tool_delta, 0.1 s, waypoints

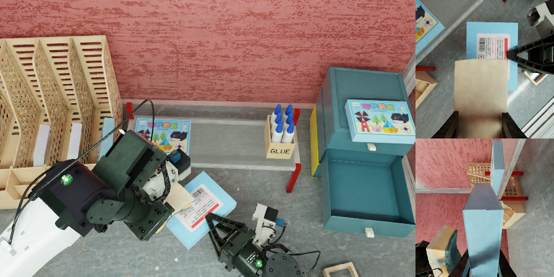R 23 750 325, -69 -1 72, 0 100 1, 26. L -78 661 310, 29 90 33, 70 3 -72, 47. Camera 925, 2 82 58, 100 -2 0

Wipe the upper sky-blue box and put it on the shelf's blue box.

R499498501501499501474 L502500498500501500459
